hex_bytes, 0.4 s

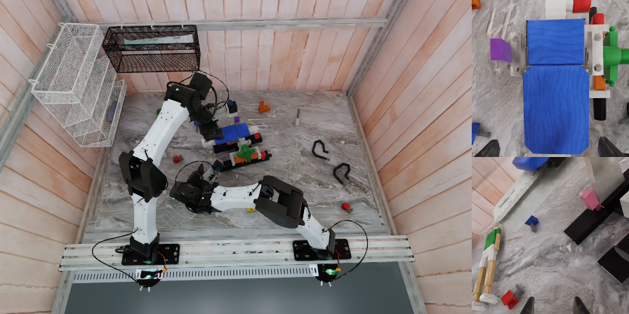R -128 869 441, 1 35 94, 80 56 -22, 30. L -72 757 544, 42 89 16, 26 5 -96, 77. Camera 966, -1 87 49, 100 1 0

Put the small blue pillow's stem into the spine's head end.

800800800800800800ABC7FB7FB7DE8067DC7E628A
